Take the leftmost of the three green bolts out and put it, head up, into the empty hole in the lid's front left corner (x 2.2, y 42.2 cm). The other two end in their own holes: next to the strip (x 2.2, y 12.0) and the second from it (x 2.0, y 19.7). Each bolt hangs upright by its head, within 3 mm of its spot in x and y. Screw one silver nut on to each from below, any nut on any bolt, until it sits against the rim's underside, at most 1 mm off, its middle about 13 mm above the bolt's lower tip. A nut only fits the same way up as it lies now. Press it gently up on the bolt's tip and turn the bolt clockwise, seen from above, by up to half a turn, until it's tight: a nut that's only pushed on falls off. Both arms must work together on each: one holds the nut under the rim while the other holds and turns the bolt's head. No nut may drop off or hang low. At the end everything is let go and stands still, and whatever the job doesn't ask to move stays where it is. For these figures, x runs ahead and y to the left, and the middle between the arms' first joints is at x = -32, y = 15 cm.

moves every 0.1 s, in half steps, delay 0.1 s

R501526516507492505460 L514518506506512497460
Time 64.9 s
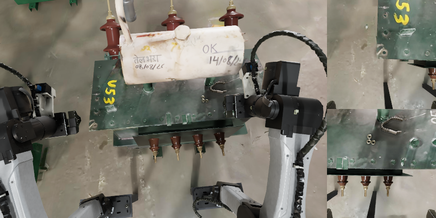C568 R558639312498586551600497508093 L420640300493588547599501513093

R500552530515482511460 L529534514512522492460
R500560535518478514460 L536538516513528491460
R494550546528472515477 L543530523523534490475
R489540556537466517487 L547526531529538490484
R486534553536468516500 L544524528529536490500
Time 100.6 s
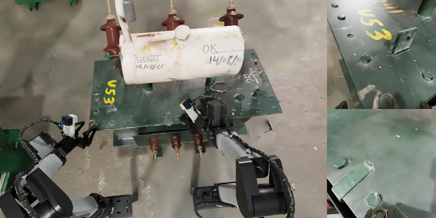C568 R515700324434558548567515573014 L418694313543540581590479462070

R379418489529480520500 L504486480495492462500
R380414490529472525500 L506488483496494469500
R383414490527464532500 L508490488500498476500
R383414490525456537500 L510490491501500483500
R383414490527454538500 L507490493502502487500
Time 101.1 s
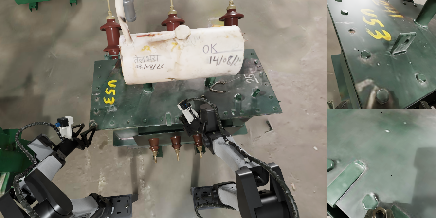C568 R515701324447563556576507565014 L417693311544538581588466468070

R383414490527454538500 L506490495505502490500
R383414490527454538500 L505490493505502490500
R383414490527452538500 L505490493505502490500
R383414490527452538500 L505490493505502493500
R383414490527452538500 L505490493505502493500
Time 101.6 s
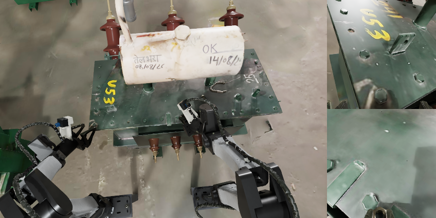C568 R515701324447563557576507564014 L417693311545537581588464468070

R383414490527452538500 L505490493505502493500
R383414490527452538500 L505492493505502493500
R383414490527452538500 L505492493505502493500
R383414490527452538500 L505490493505502493500
R500500500500500500500 L500500500500500500500
hold
R496496498
R493494495
R495494494
R495492494
R495490494 L501496499
R496464490508490506500 L500494494499496487500
R496440487514484509500 L498492489495494477500
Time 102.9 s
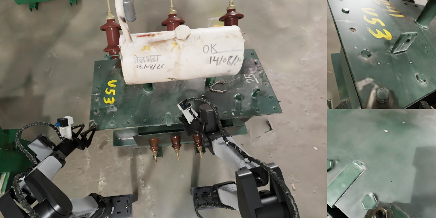C568 R516701324448563557577506564014 L417694311544538581588465469070

R495424486519480512500 L496490487496492471500
R490426495521482514500 L499490487497494476500
R482420501526480514500 L503492489497494476500
R477418502528480515500 L505494487497496476500
R477414502530482516500 L502494487498496477500
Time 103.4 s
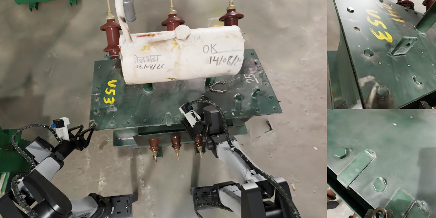C568 R517698318445564553573507568014 L416693310544536583585454475070

R480414505532484517500 L502492490498496480500
R481420506530484516500 L503494492498496483500
R481424509529484517500 L505494490498498483500
R481424509528486515500 L502494490499498484500
R481422509529486514500 L502492490501498486500
